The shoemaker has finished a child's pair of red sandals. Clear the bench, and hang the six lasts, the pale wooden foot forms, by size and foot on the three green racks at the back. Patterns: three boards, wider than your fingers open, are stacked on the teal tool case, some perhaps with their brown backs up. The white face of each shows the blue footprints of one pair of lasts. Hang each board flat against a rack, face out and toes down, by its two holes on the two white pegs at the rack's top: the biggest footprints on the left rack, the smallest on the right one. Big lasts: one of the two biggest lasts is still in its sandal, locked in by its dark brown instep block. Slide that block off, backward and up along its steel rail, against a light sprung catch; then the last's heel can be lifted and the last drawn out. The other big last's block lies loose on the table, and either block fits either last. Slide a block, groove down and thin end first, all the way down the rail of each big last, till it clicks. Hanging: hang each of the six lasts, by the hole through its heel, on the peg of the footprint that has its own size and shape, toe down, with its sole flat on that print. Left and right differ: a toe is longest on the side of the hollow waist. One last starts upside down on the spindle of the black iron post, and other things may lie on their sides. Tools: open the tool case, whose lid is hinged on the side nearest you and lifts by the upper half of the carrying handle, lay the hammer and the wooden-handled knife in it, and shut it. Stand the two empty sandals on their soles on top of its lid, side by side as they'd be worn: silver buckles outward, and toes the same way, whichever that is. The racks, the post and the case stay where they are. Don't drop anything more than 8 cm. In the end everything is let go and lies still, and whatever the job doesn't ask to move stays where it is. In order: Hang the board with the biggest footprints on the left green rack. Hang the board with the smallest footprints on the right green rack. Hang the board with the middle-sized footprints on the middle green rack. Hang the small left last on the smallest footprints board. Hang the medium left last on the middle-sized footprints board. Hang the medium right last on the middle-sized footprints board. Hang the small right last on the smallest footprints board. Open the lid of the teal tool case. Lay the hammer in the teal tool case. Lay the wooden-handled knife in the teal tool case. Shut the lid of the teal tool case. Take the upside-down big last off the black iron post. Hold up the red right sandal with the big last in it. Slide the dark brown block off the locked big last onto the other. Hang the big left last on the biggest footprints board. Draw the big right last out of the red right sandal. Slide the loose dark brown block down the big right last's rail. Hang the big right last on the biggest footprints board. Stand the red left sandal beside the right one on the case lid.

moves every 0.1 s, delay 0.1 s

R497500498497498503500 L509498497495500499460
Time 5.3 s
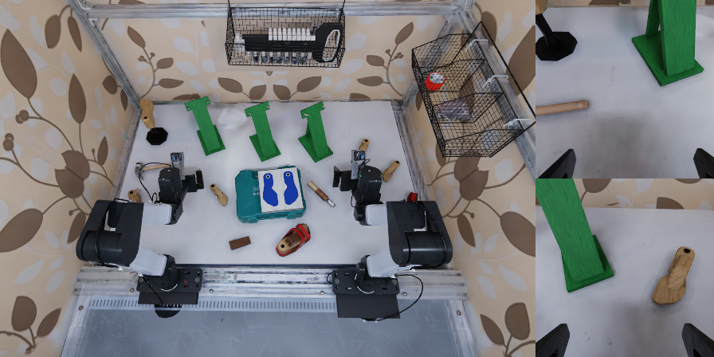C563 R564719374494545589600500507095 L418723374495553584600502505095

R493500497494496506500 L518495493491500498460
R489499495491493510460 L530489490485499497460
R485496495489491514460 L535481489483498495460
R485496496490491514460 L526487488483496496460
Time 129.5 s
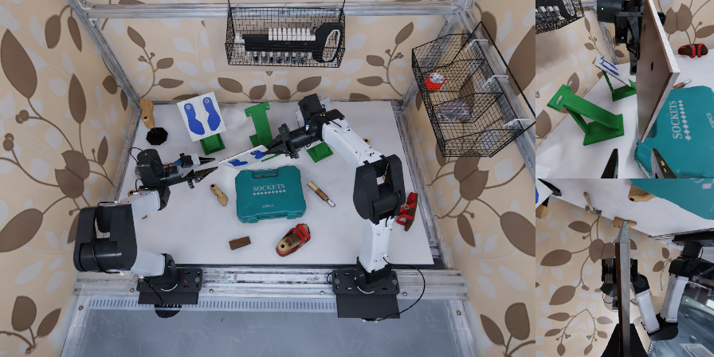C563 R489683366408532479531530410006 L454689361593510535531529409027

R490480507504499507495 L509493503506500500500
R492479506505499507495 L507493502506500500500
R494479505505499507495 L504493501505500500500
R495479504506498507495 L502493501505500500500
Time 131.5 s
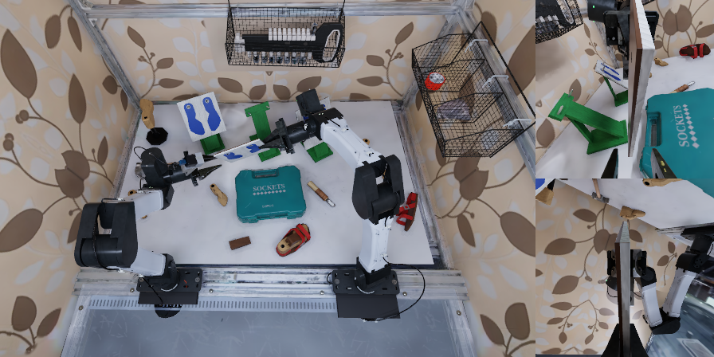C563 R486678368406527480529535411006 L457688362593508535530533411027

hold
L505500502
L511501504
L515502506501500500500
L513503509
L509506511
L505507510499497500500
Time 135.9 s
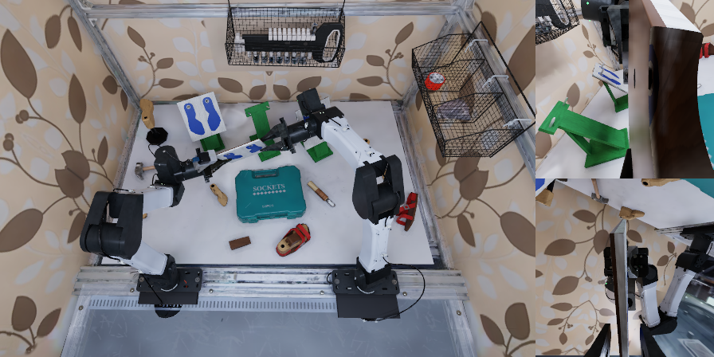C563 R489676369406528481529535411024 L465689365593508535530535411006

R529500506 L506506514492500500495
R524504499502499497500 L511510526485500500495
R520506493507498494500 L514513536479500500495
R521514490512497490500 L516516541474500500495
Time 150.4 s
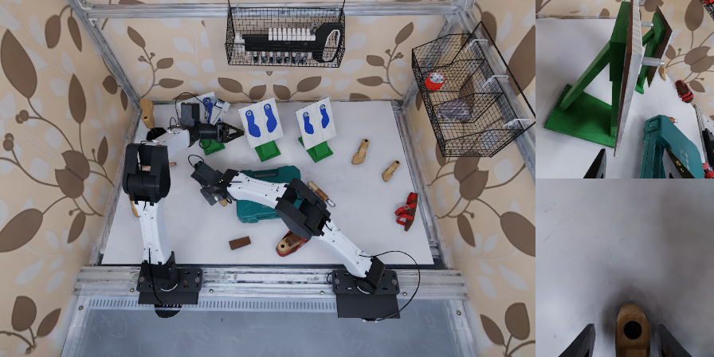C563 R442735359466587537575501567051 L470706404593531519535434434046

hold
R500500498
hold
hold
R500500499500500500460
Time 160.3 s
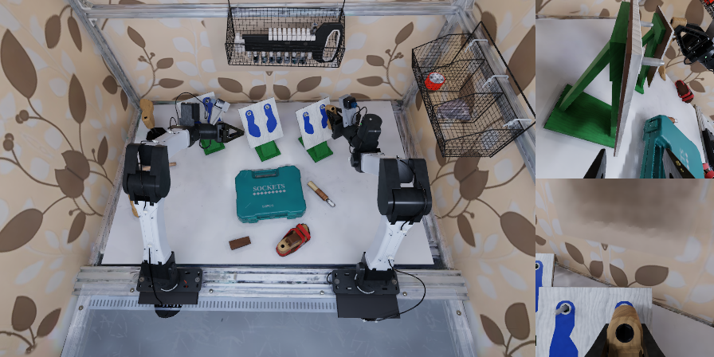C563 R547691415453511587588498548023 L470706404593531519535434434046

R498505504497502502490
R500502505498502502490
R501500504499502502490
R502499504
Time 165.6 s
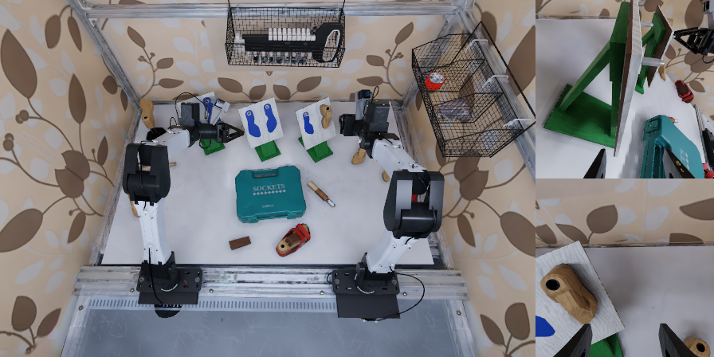C563 R565695410486559580599514506056 L470706404593531519535434434046

R532536481470519501500
R532540478469519501500
R531539477469519501500
R531537477470519501500
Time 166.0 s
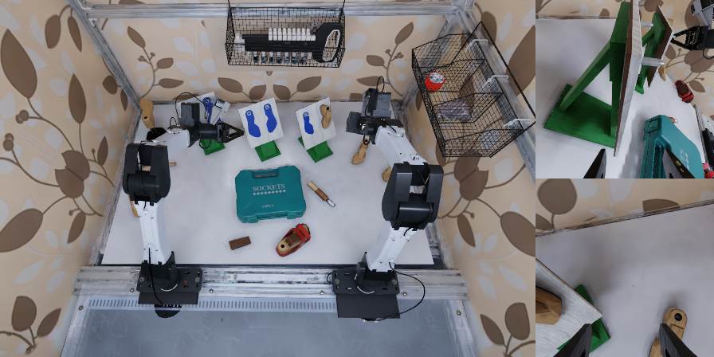C563 R573703409498577564598514486056 L470706404593531519535434434046

R530536476471519500500
R528537475471518500500
R525535474473517500500
R520529475477514500500
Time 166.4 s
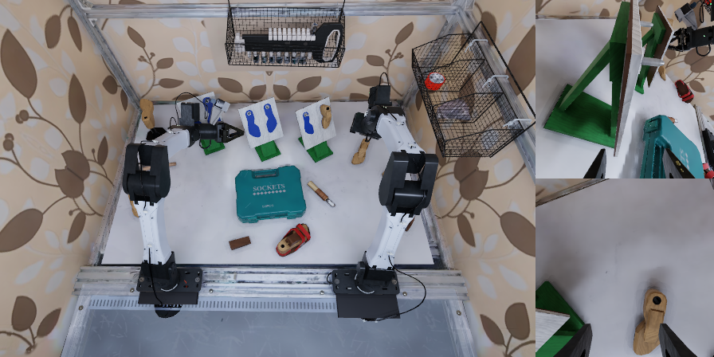C563 R581712408507589545595509469056 L470706404593531519535434434046

R517525476480512500500
R514520478482511500500
R512516482485510500500
R510515483488507500500
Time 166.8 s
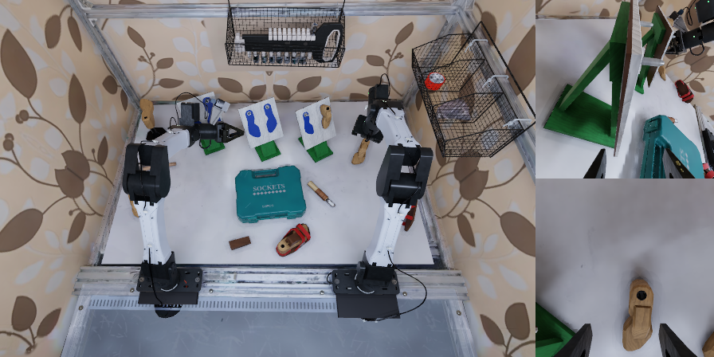C563 R584718406510594532591504459056 L470706404593531519535434434046

R508514484491505500500
R508514486493504500500
R508514488494503500500
R507516489494503500500
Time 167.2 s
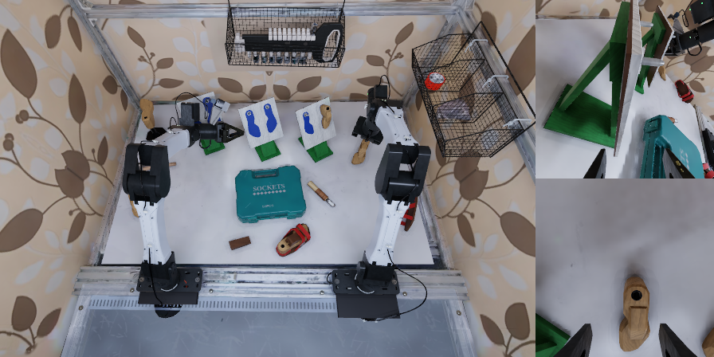C563 R584720405511595528590502457056 L470706404593531519535434434046

R507515490494503500500
R506512490495503500500
R506509490495503500500
R506506490496503500500
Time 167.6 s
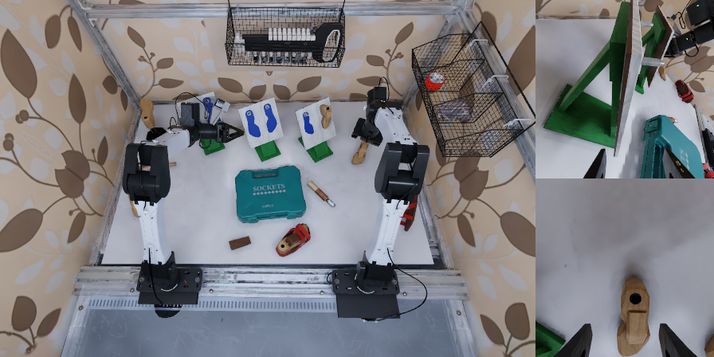C563 R585723405511596527590502457056 L470706404593531519535434434046

R506506490496503500500
R506506490496502500500
R505506490496502500500
R503506491496501500500
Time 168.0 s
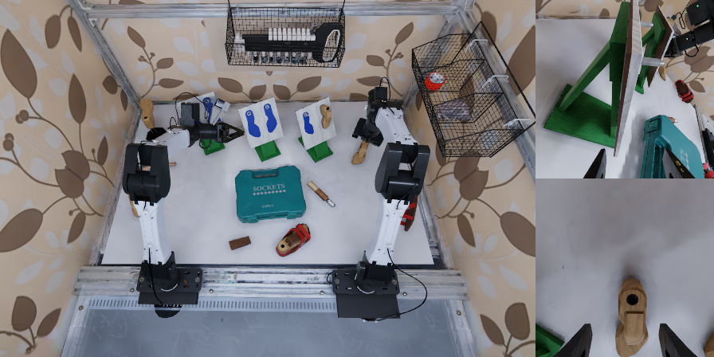C563 R586723404511596526590502455056 L470706404593531519535434434046

R501505492496501500500
R499504494
R499503496
R499502498
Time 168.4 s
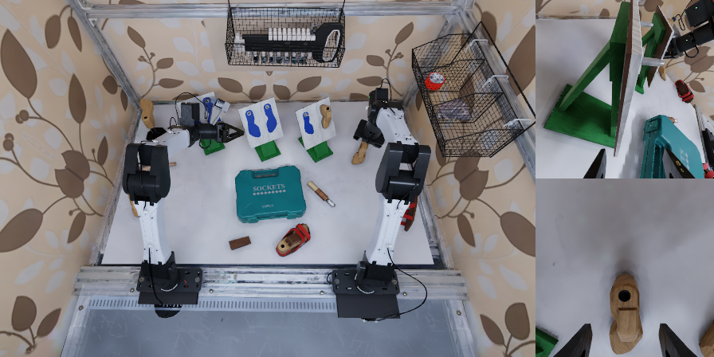C563 R586724402512597523589500455056 L470706404593531519535434434046

hold
hold
hold
R500507503500499501500
R500514505
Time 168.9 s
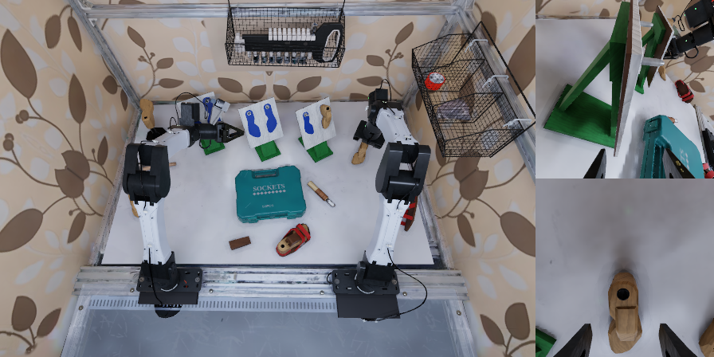C563 R586724402511597522589500454056 L470706404593531519535434434046

R500519506501498501500
R500519508502497501500
R500513509502497501500
R500509511503497501500
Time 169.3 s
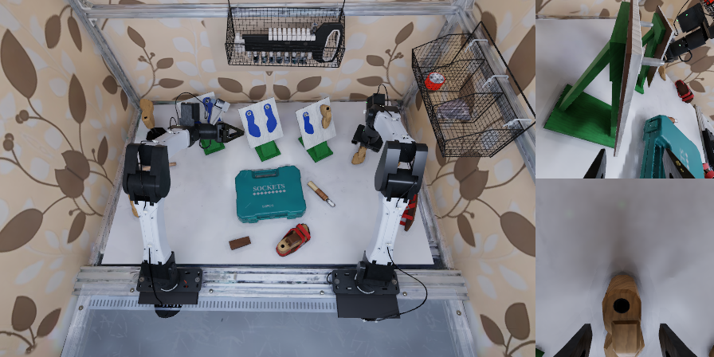C563 R586731402511597520589499455056 L470706404593531519535434434046

R500506511503497501500
R500504511504497501500
R500503510504498502500
R500503510504498502500
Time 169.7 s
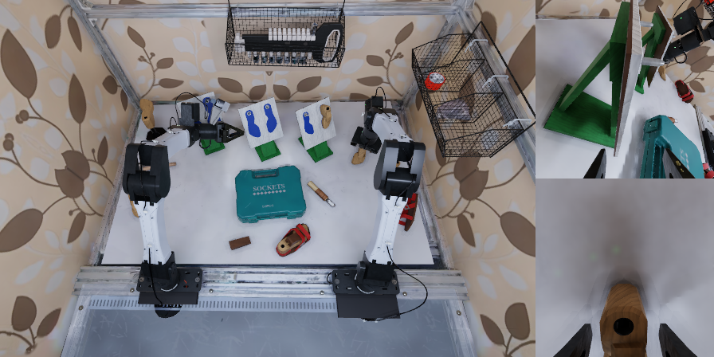C563 R586734403511597520589499455056 L470706404593531519535434434046

R501502508503499501500
R502501506502500500500
R501500505
R501498505
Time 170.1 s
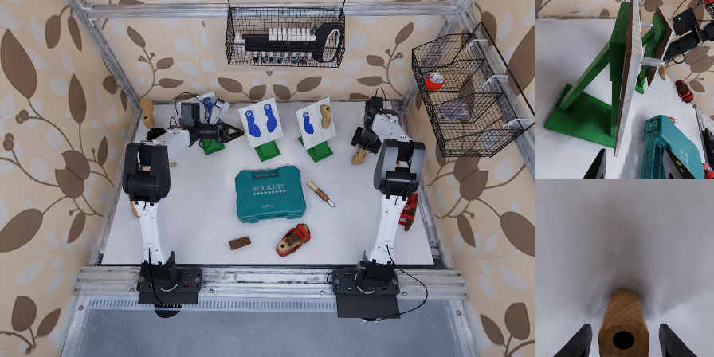C563 R587736403511597520589499455056 L470706404593531519535434434046

R501497505
R501497505
R501496506
R501497505
R501496505
R501497505
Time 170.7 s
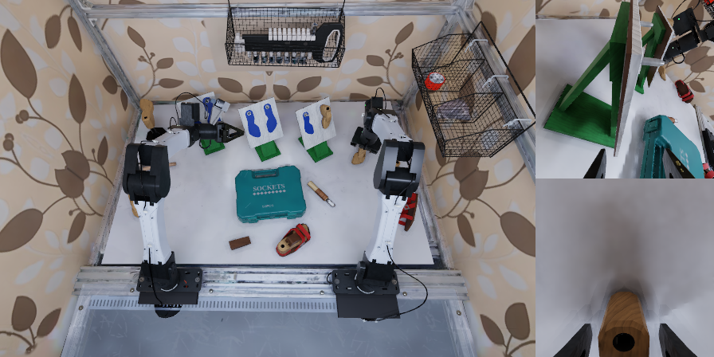C563 R587735404511597521589499455056 L470706404593531519535434434046

R501497504
R500497503
R500497503
R499497503
R499498502
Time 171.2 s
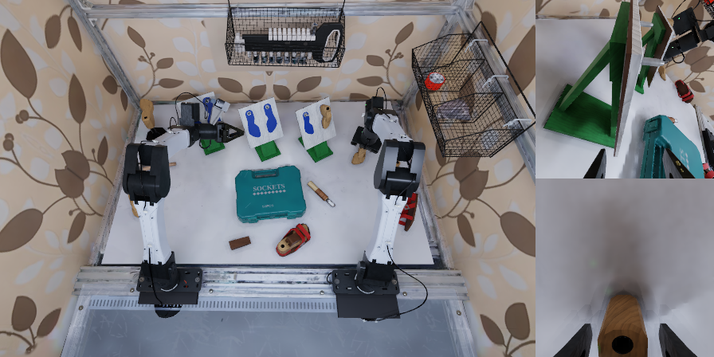C563 R587735405511597522589500455056 L470706404593531519535434434046

hold
hold
hold
R499500499500500501460
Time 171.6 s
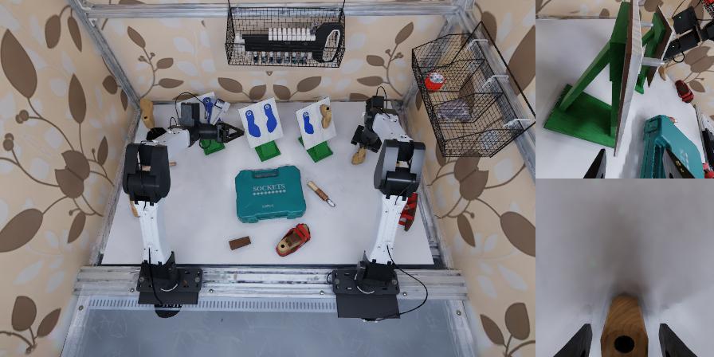C563 R587735405512597522589500455056 L470706404593531519535434434046

R499500499500500501460
R500500499500500500461
R500500499500500500472
R500500499500500500472
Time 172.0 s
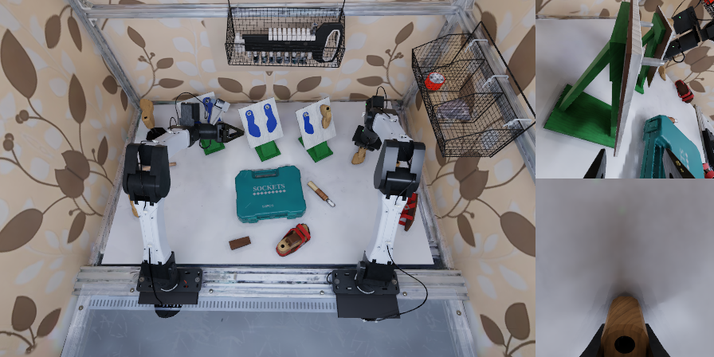C563 R587735405511597522589500455029 L470706404593531519535434434046

R500500499500500500472
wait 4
R500490500501500500490
R501479502503500500490
R501468501
R501457501503500500490
R492454500504497500490
R482454500506493500490
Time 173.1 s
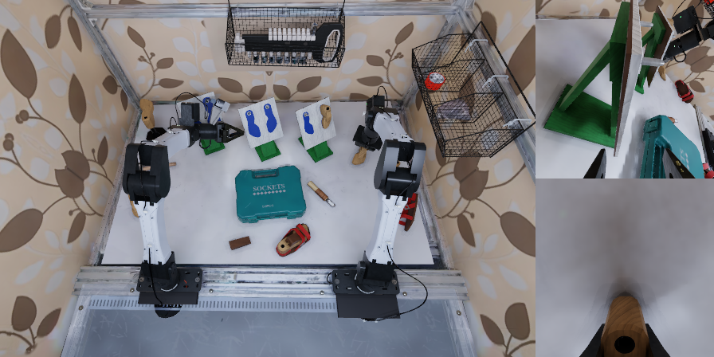C563 R588732404511597521589500455029 L470706404593531519535434434046

R474451494508489498490
R468452488510486496490
R458450483511482495490
R455446483514480494490
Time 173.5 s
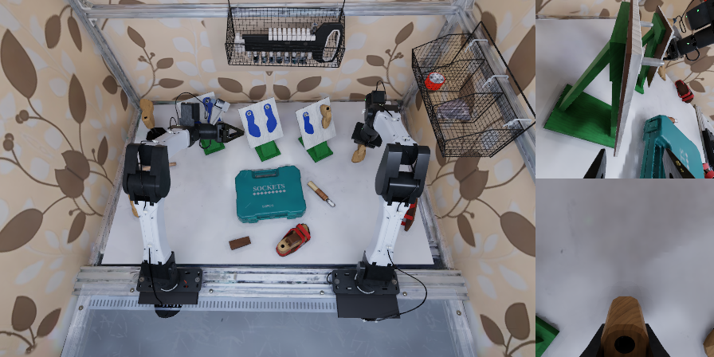C563 R580721399510596527594500465029 L470706404593531519535434434046

R452445486515479494490
R451445486516479494490
R455452490516482495490
R460459492515484495490
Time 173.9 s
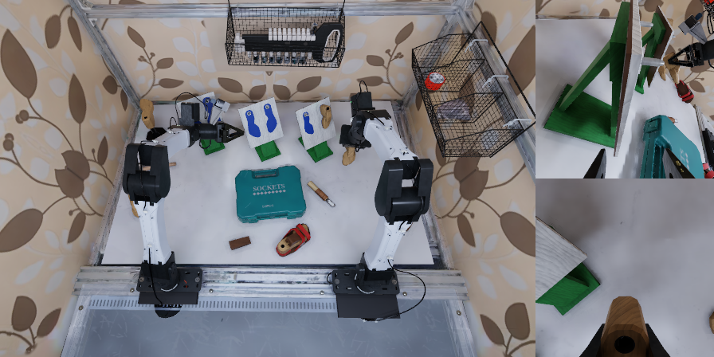C563 R563708392505592539599500487029 L470706404593531519535434434046

R465464495513487496490
R466465497514488496490
R464464498515488497490
R462463498516488498490
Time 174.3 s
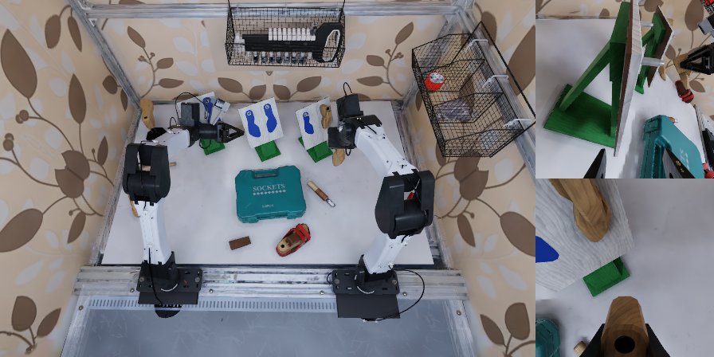C563 R551702389501588548600497502029 L470706404593531519535434434046

R473467502514491498490
R471468504515492499490
R468470506516492500490
R460468505517490501490
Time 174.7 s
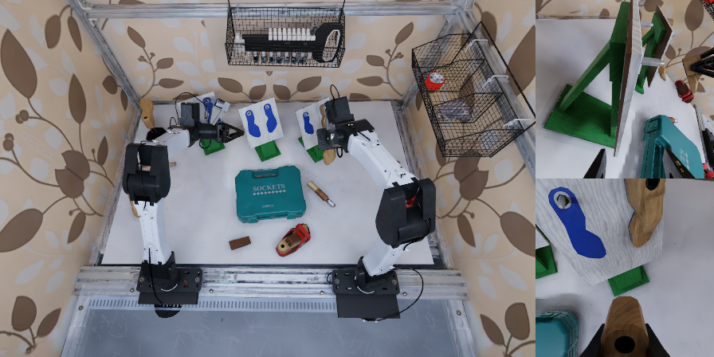C563 R542697388496583555599496513029 L470706404593531519535434434046

R455466509520490503490
R455465513522491505490
R457466516522492506490
R457468521522493507490
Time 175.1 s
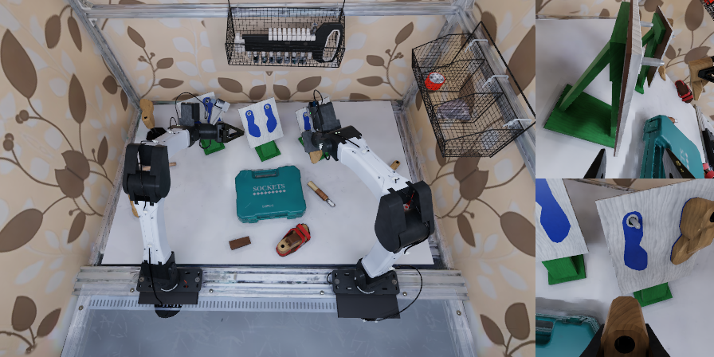C563 R527694388487576564597496525029 L470706404593531519535434434046

R456468526523494508490
R456472528523494509490
R456481532522495509490
R457487535520495510490
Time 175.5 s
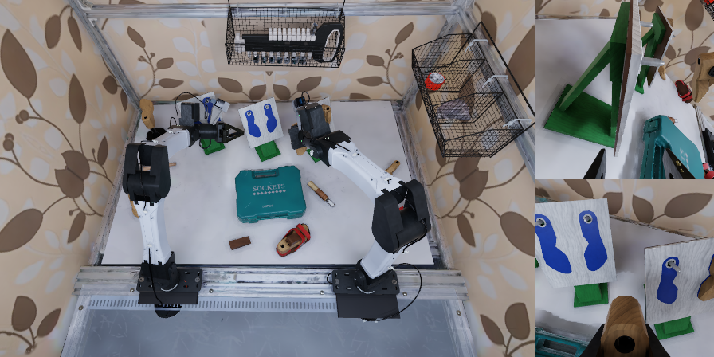C563 R515689394477563574595498532029 L470706404593531519535434434046

R458487538520495510490
R468483529517496509490
R470478529518496509490
R471473528518496510490
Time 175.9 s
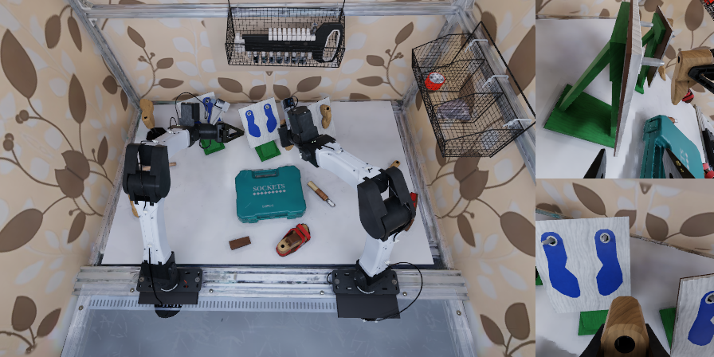C563 R508694402472555579594498534029 L470706404593531519535434434046

R470474529518495510490
R473476525515495509490
R477474522514496507490
R480472520513496507490
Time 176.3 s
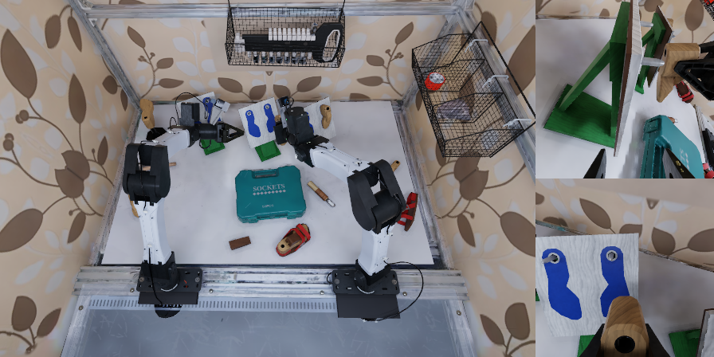C563 R503696408468548582593499537029 L470706404593531519535434434046

R483473518512497506490
R485477516510498506490
R487480515508498505490
R487480516508499505490
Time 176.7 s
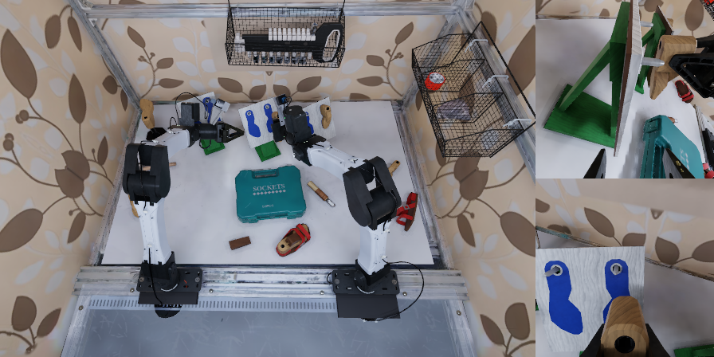C563 R501696410466544583592499538029 L470706404593531519535434434046

R488480516508499505490
R489480514508499505490
R490480512507499504490
R490478510507499504490
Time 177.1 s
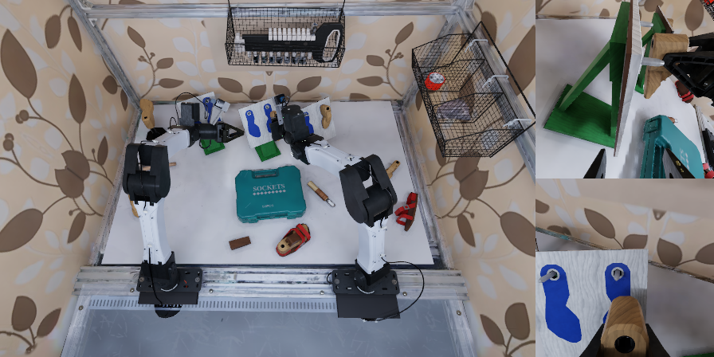C563 R500697412466544583592499538029 L470706404593531519535434434046

R491477509507499504490
R492478508507499504490
R492479508507499504490
R492479508507499504490
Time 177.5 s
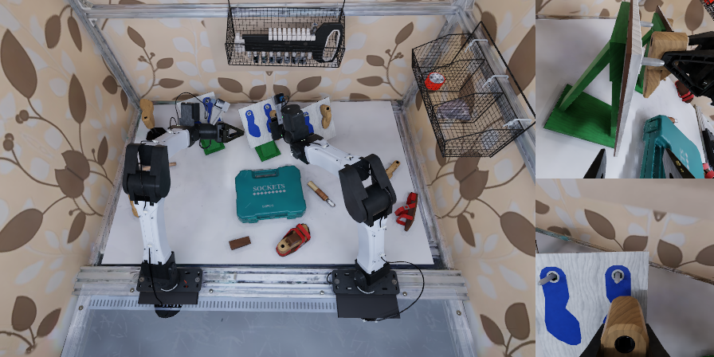C563 R499696413466543584592499539029 L470706404593531519535434434046

R493480507506499504490
R495486505504500503490
R497493502
hold
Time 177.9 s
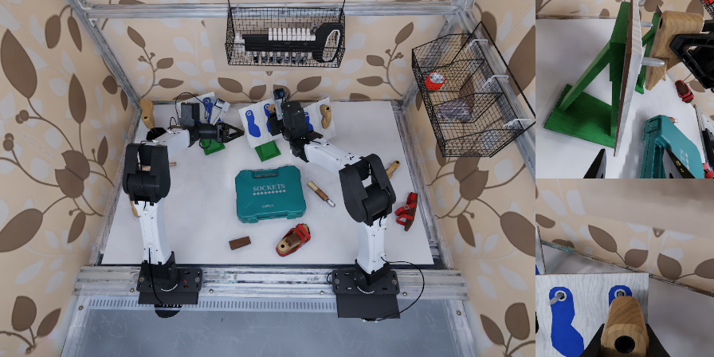C563 R498691415464537586592500539029 L470706404593531519535434434046

R499503499
R499503499
R499502499
hold
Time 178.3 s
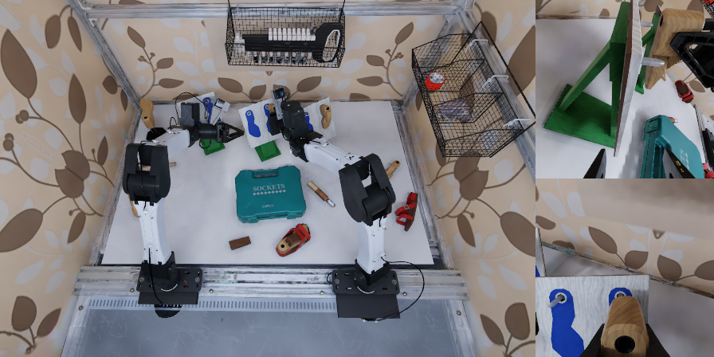C563 R498691415464537586592500539029 L470706404593531519535434434046

hold
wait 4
R499503500500499499490
R497505500500497498490
R497506501500497498490
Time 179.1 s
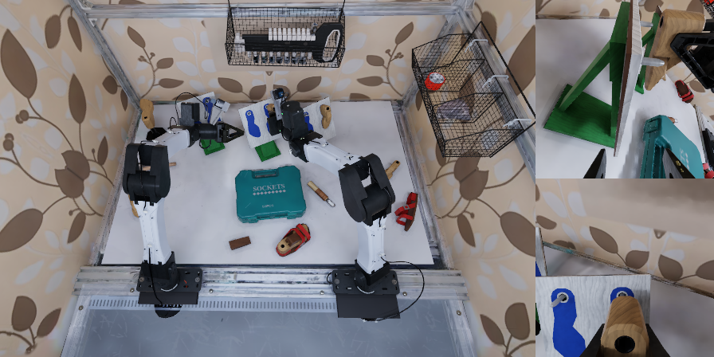C563 R498692415464537585592500539029 L470706404593531519535434434046

R497505501500497498490
R497502500500497498490
R498499500
hold
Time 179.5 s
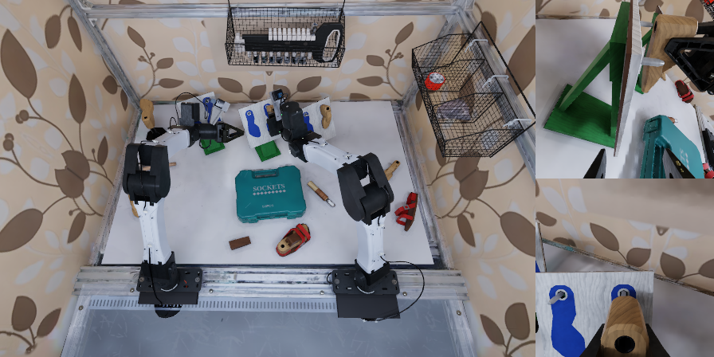C563 R497693415463538585592500540029 L470706404593531519535434434046

hold
hold
hold
hold
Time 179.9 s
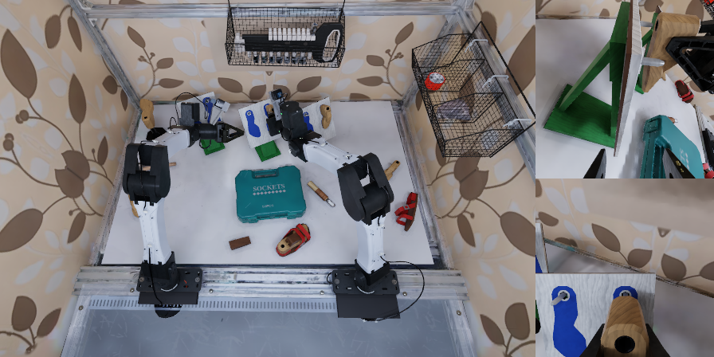C563 R496693415462538584591499541029 L470706404593531519535434434046

hold
hold
hold
R501501502
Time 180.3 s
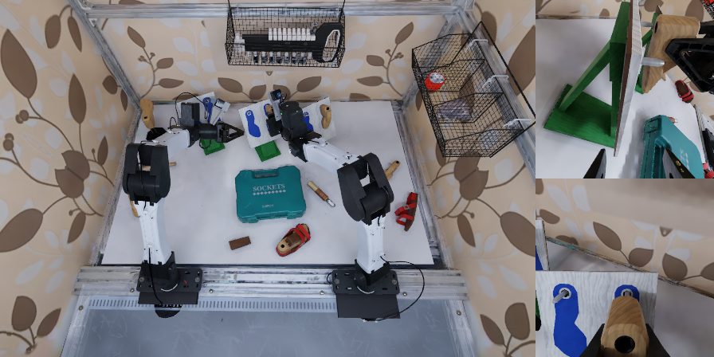C563 R496693415462538584591498542029 L470706404593531519535434434046

R500502504
R499504505
R498506505
R498507505
R498505505
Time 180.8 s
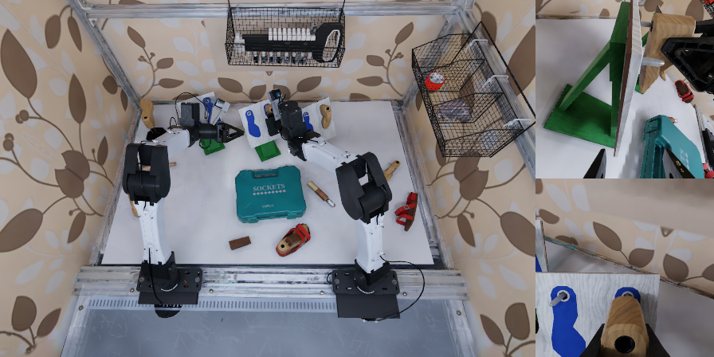C563 R496694416462538584591498542029 L470706404593531519535434434046

R498504504
R499503502
R500502501
R500502500
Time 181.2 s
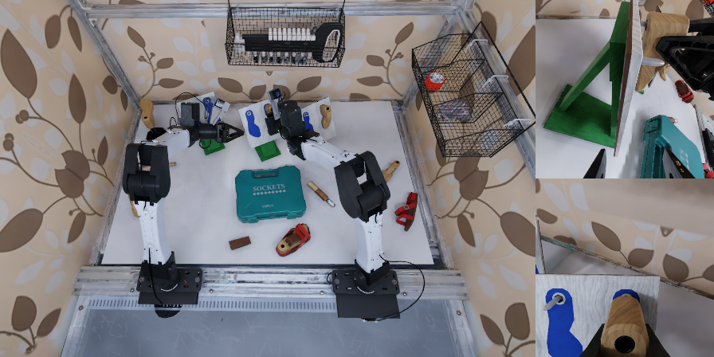C563 R495694417462538584591498542029 L470706404593531519535434434046

R500502500
R500502500
R500502500
R500502500
R500502501
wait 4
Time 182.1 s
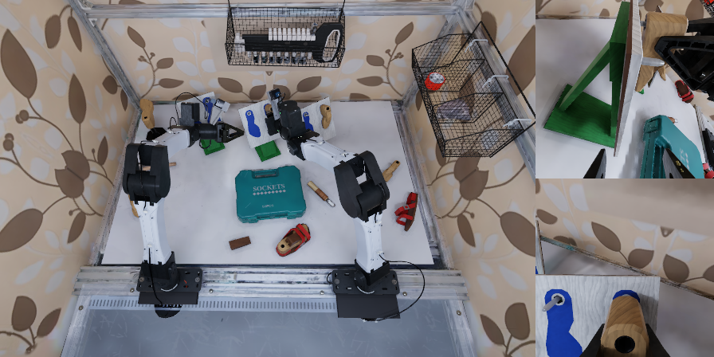C563 R495694418462538584591498542029 L470706404593531519535434434046

R500502501
R500503502500501501490
R499504504
R498505505499502501490
R498506506499503501490
R499506506498503501490
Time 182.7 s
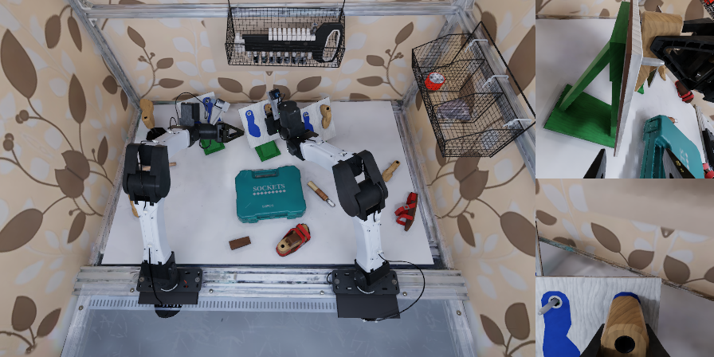C563 R495696419462537585591498542029 L470706404593531519535434434046

R500504504498503501490
R500502502
hold
hold
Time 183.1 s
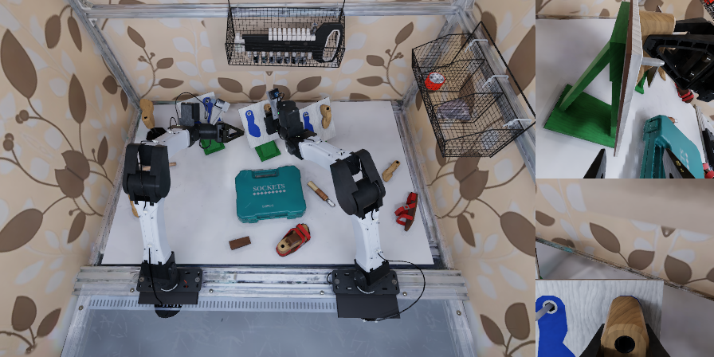C563 R494696420462537585591499541029 L470706404593531519535434434046

hold
R499500497499501500530 L494500495498497503500
R498498495499501500530 L487500491496494507500
R502490486501501501526 L476499481493490511511
